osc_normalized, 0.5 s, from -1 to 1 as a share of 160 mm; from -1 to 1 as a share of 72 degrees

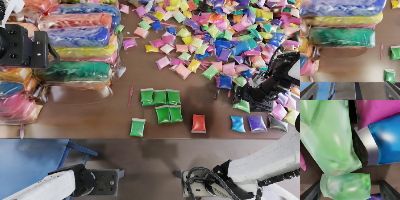R 284 -395 14, -1 1 -100, -37 -93 0, 82. L 273 264 309, 47 2 -88, 0 -100 -2, 94. Camera 53 -1 552, 43 0 -90, 0 -100 0

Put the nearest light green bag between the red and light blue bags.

[0.000, -0.001, -0.004, -0.003, 0.002, 0.003, -0.31, 0.000, 0.000, 0.000, 0.000, 0.000, 0.000, -1.00]
